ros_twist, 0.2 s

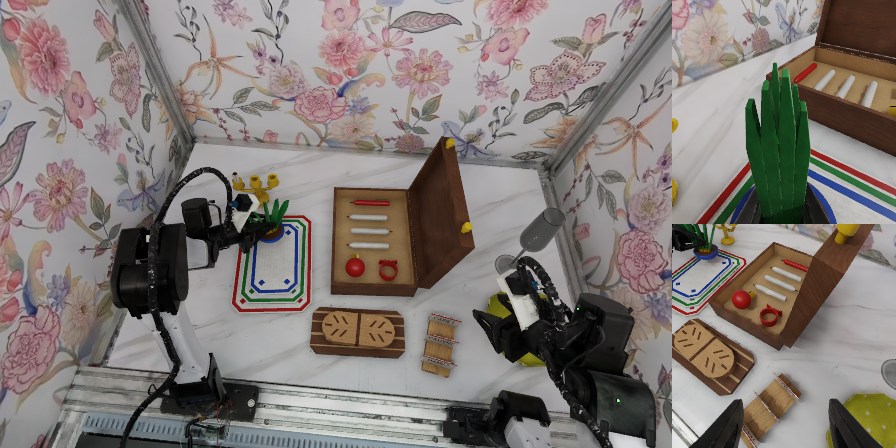R 170 -231 241, 67 46 -58, 57 -82 1, 56. L 413 246 87, 57 -78 -25, -80 -60 4, 23. Camera -101 41 899, 54 4 -84, 9 -100 2

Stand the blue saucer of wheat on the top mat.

right_twist: {linear: {x: 0.000, y: 0.000, z: 0.000}, angular: {x: 0.00, y: 0.00, z: 0.00}}
right_gripper: {position: 0.056}
left_twist: {linear: {x: -0.005, y: -0.015, z: -0.029}, angular: {x: -0.01, y: -0.01, z: -0.13}}
left_gripper: {position: 0.012}
